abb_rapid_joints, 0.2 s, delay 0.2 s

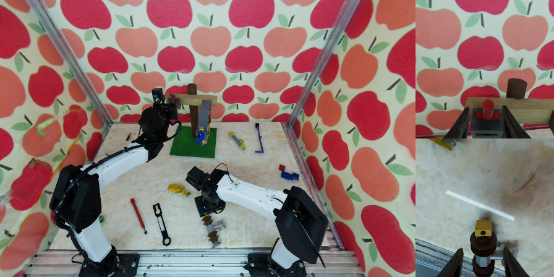R joints 52 95 66 -57 -7 31, 172 -51 73, -4 12 -99, 36 -93 -13, 48. L joints -27 107 81 34 -21 1, 534 107 354, 99 -8 14, -8 -100 2, 40. Camera -59 -56 798, 65 0 -76, 0 -100 0
T_ROB_R: MoveAbsJ [52.4,95.5,66.3,-56.7,-6.6,30.7], vmax, fine, tool0;
T_ROB_R: g_MoveTo 48.3;
T_ROB_L: MoveAbsJ [-26.5,107.2,81.2,33.7,-21.5,1.4], vmax, fine, tool0;
T_ROB_L: g_MoveTo 39.9;

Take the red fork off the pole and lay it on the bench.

T_ROB_R: g_MoveTo 49.1;
T_ROB_L: MoveAbsJ [-26.0,111.4,85.3,31.3,-20.8,1.8], vmax, fine, tool0;
T_ROB_L: g_MoveTo 40.0;
